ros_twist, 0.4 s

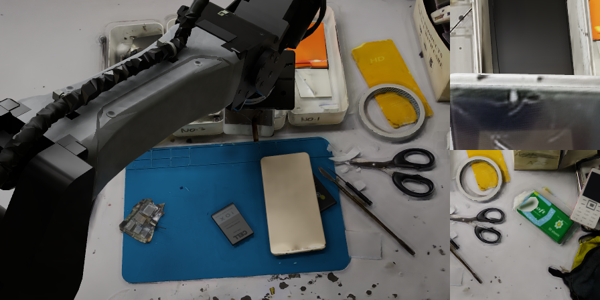R 272 -277 322, 48 0 -87, 0 -100 0, 93. L 413 7 103, 50 0 -86, -2 -100 -2, 61. Camera -4 5 704, 48 4 -88, 1 -100 -4

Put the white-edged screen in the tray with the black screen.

right_twist: {linear: {x: 0.000, y: 0.000, z: 0.000}, angular: {x: 0.00, y: 0.00, z: 0.00}}
right_gripper: {position: 0.093}
left_twist: {linear: {x: 0.033, y: -0.004, z: 0.001}, angular: {x: 0.01, y: -0.10, z: 0.04}}
left_gripper: {position: 0.050}
